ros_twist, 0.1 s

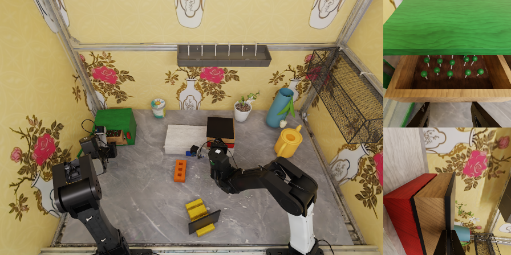R 439 -54 139, 99 -8 -15, 14 -4 99, 4. L 462 452 78, 85 6 -52, 7 -100 0, 49. Camera -130 61 894, 65 0 -76, 0 -100 0

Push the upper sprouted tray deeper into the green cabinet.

right_twist: {linear: {x: -0.002, y: -0.006, z: 0.000}, angular: {x: 0.00, y: 0.00, z: 0.00}}
right_gripper: {position: 0.003}
left_twist: {linear: {x: 0.022, y: 0.002, z: 0.001}, angular: {x: 0.01, y: -0.02, z: 0.00}}
left_gripper: {position: 0.050}
